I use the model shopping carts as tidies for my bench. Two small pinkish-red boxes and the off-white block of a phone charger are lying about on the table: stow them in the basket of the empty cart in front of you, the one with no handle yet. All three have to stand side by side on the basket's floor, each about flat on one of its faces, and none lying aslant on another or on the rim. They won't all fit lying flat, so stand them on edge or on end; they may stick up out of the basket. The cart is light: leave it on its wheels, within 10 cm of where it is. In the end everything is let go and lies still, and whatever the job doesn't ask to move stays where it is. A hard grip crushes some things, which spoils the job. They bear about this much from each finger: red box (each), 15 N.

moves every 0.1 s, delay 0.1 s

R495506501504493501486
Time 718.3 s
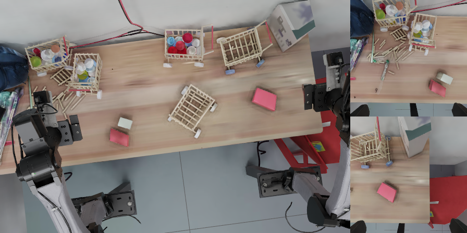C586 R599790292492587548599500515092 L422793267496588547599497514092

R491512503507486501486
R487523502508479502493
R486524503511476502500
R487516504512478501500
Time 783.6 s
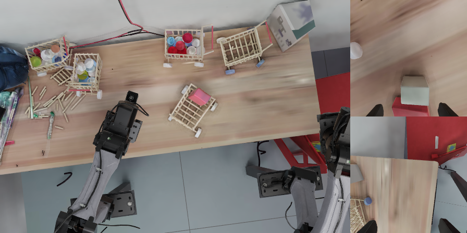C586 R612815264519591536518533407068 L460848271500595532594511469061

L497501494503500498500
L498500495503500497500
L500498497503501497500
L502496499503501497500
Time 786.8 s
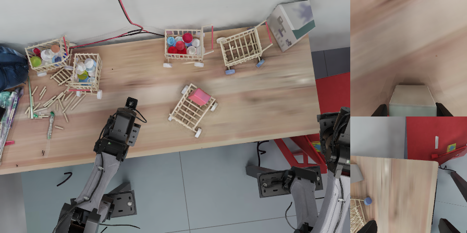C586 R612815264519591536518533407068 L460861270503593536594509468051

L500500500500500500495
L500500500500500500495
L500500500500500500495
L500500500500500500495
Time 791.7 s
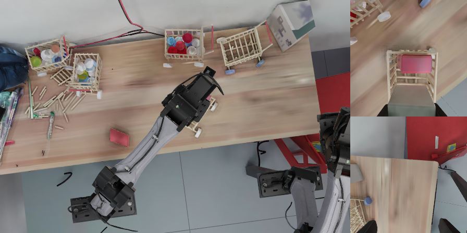C586 R612815264519591536518533407068 L515827284519596519583494445043

hold
L502501501502501500500
L504502501503501499500
L505507501503502499500
L505512501503502499500
L504517503504501499500
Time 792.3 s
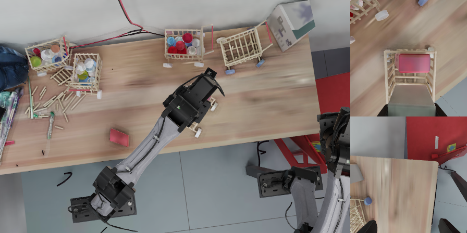C586 R612815264519591536518533407068 L516829283519597518583494444043

L504518505505500498500
L505519506505500497500
L505518507506500497500
L505516508506500496500
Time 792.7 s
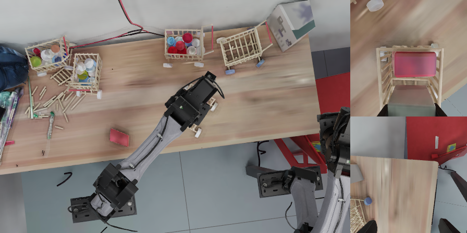C586 R612815264519591536518533407068 L515838282517597516583495444043

L505514507506500496500
L505508507506500496500
L505505508506500496500
L505504508506500497500
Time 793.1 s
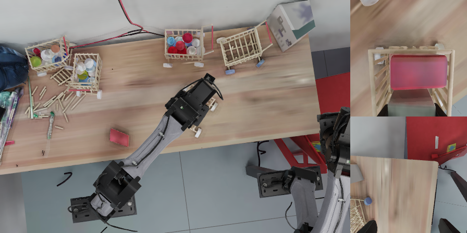C586 R612815264519591536518533407068 L515844282517597516582495444043

L504505507505500497500
L504506506505500498500
L504507507504500498500
L504507507504500498500
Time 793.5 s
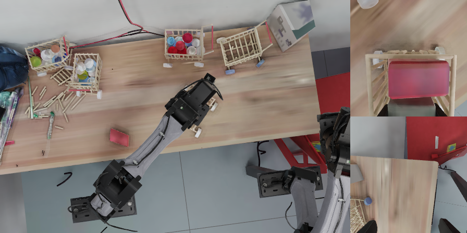C586 R612815264519591536518533407068 L516845282519597517582494444043

L503509507503500499500
L501511505
L501511504
L500510504
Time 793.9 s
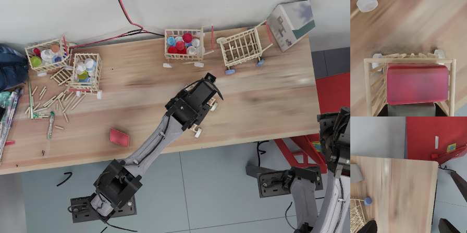C586 R612815264519591536518533407068 L517846283519596518582494443043

L501508505
L501507505
L501507504
L500507504
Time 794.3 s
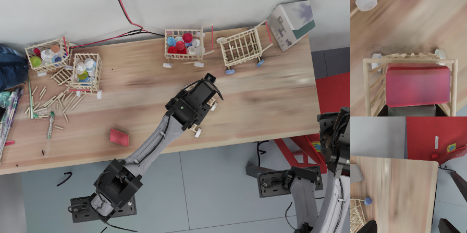C586 R612815264519591536518533407068 L517846283519596518582494443043

L500506504
L500503503
L501501503
hold
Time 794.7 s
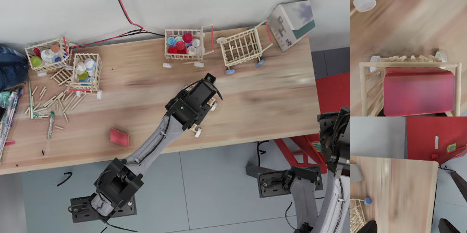C586 R612815264519591536518533407068 L517848284520596519582494443043

hold
hold
L498500500
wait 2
L499501500
L500503501
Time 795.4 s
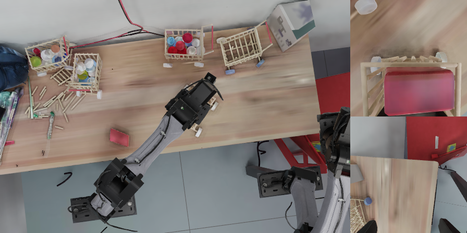C586 R612815264519591536518533407068 L517848284520596520582495443043

L500504500
L499505499
L499503499
hold
L501498502
